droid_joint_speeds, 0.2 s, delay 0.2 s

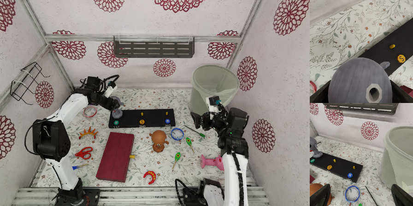R joints -16 50 52 -27 -37 -14, 298 -284 309, 87 37 -33, 39 -92 0, 95. L joints -8 109 93 -42 18 20, 466 183 168, 46 -38 -80, -57 -82 6, 83. Camera -134 -58 887, 64 -1 -77, -1 -100 1

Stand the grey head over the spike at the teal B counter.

[0.00, 0.00, 0.00, 0.00, 0.00, 0.00, 0.00, 0.00, -0.01, -0.10, 0.09, 0.00, 0.00, 0.25]
